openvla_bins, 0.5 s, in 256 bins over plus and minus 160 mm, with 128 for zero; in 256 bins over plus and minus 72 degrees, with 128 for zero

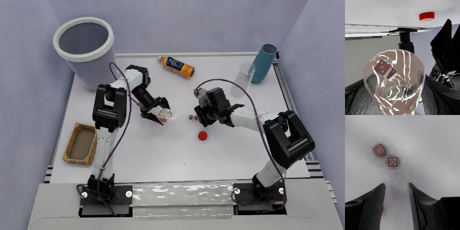R 143 16 1045, -41 -3 91, 76 -56 32, 35. L -31 15 968, 61 73 29, 66 -68 32, 60. Camera 956, 0 -50 -87

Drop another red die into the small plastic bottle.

128 128 128 128 127 128 107 128 128 128 128 128 128 167
